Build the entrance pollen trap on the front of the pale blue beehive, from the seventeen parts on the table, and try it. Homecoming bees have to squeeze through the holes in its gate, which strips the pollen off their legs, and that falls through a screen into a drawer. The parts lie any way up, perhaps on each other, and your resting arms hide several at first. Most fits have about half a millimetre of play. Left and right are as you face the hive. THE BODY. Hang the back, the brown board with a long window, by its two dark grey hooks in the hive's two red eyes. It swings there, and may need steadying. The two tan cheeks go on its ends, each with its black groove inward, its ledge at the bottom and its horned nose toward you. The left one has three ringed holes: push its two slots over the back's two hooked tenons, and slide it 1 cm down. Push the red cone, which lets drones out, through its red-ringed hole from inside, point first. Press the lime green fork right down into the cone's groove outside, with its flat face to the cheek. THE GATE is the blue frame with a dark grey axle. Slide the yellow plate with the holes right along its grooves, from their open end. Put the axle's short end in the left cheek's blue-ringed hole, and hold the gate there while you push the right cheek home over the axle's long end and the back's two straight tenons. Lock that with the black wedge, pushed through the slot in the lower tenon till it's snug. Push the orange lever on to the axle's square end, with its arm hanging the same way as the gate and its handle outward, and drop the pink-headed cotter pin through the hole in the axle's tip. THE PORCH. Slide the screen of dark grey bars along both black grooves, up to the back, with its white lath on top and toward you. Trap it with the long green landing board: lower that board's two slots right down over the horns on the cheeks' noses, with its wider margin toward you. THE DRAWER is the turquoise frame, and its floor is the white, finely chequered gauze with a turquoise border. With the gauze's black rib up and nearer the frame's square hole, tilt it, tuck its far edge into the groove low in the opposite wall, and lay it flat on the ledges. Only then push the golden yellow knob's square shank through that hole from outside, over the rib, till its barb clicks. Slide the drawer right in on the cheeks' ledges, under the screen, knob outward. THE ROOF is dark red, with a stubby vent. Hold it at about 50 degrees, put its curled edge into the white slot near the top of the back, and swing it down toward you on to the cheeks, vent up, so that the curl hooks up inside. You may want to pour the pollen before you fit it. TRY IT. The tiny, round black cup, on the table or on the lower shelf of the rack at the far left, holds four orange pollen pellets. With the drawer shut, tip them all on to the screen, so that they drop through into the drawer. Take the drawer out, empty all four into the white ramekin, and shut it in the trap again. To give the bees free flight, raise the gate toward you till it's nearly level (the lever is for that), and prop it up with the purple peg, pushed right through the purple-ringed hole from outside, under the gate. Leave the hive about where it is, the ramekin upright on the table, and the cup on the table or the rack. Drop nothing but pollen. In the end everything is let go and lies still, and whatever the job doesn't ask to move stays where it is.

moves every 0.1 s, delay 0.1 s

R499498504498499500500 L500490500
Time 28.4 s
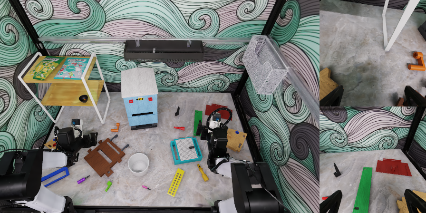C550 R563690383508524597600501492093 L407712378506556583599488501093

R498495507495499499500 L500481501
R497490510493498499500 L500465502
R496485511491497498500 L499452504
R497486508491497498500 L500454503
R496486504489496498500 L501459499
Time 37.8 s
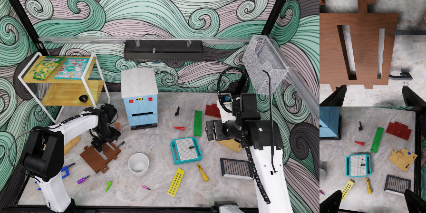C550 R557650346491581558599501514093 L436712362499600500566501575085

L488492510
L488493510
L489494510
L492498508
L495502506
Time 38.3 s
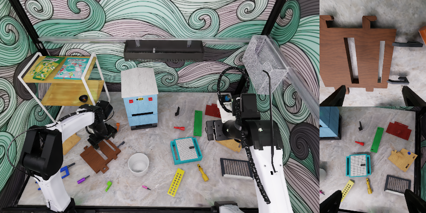C550 R557650346491581558599501514093 L433711364499600500565501576085

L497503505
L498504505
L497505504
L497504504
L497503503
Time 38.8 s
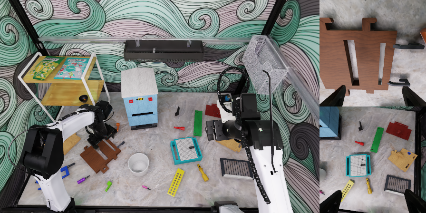C550 R557650346491581558599501514093 L432712364499600499566502575085

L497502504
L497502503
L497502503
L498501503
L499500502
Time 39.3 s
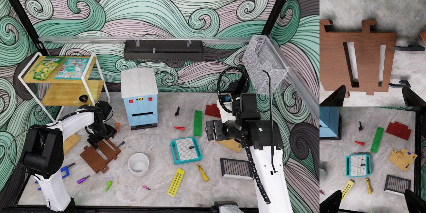C550 R557650346491581558599501514093 L432713364499600500566501575085

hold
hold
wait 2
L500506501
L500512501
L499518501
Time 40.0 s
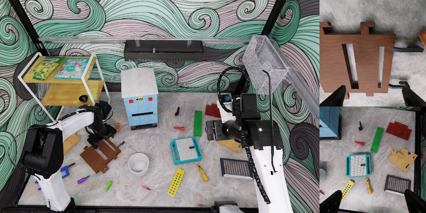C550 R557650346491581558599501514093 L432714365499600500567500575085

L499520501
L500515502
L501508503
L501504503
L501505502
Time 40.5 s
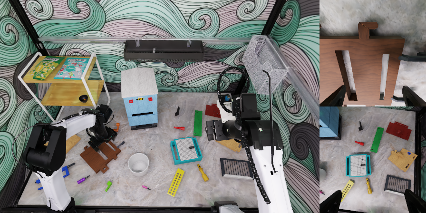C550 R557650346491581558599501514093 L431719365499600500567501575085

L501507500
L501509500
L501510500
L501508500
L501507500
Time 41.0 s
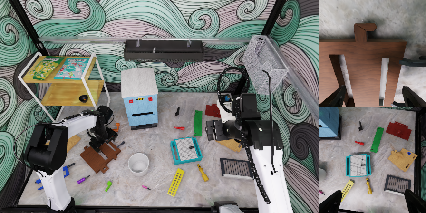C550 R557650346491581558599501514093 L431722365499600500567501575085

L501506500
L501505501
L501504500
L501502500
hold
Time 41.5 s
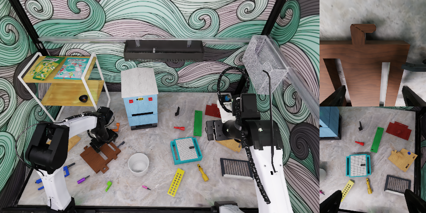C550 R557650346491581558599501514093 L431724365499600500567500575085

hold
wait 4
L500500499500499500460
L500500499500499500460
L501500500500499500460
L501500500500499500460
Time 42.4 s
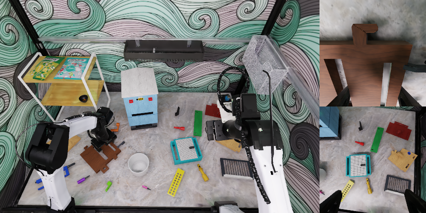C550 R557650346491581558599501514093 L431724365499600500567501575069

L501500500500499500460
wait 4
L500495500
L500490500
L500480500
L500470501
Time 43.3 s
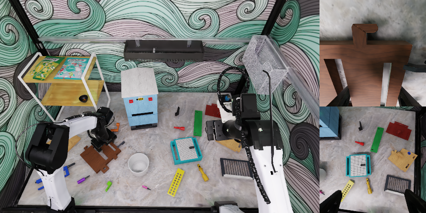C550 R557650346491581558599501514093 L431724365499600500566501575069

L500466502
L501464503
L500470502503501499490
L500475501
L500480501
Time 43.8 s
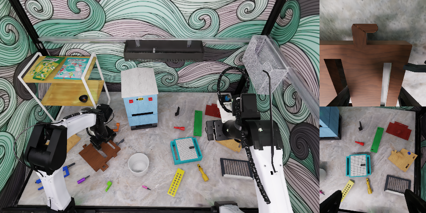C550 R557650346491581558599501514093 L431719365499600498565502576069

L501482502502502499490
L501482503503502499490
L501482503503502499490
L501484503503502499490
L501489502
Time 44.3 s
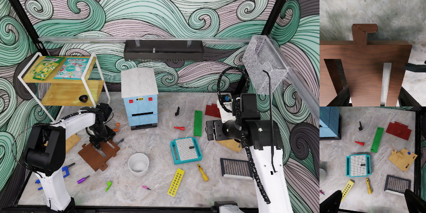C550 R557650346491581558599501514093 L431715365499600500565501576069

L501495501
hold
hold
hold
L501501501
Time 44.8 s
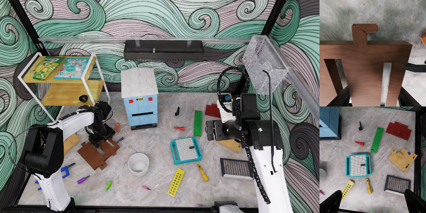C550 R557650346491581558599501514093 L431714365499600500566500575069

L501501501
L501502501
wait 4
R494500506501497502500 L501499504504500500490
R488499513502493503500 L502496506508501501490
R477498523504488505500 L502491508514502502490
R469497530506484506500 L502487509519502503490
R469494527507484506500 L501486509518502503490
R466492527508483507500 L501484513520501503490
